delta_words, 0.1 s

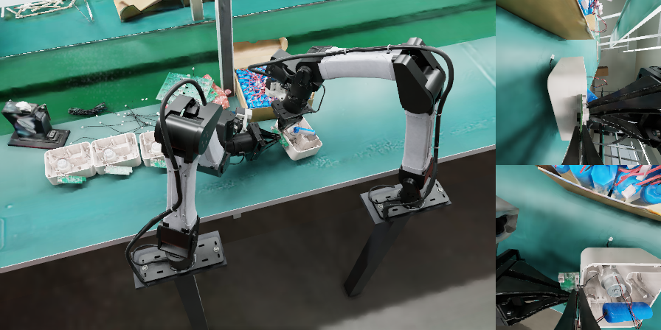R 97 921 774, -25 97 -1, 83 22 50, 2. L 80 938 749, 88 24 40, 27 -96 -2, 2. Camera 1004, 0 82 57, 100 0 0

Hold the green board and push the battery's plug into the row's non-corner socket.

R right 1 up 6 tipaway 0 close 2 L down 1 near 1 tipnear 1 close 2
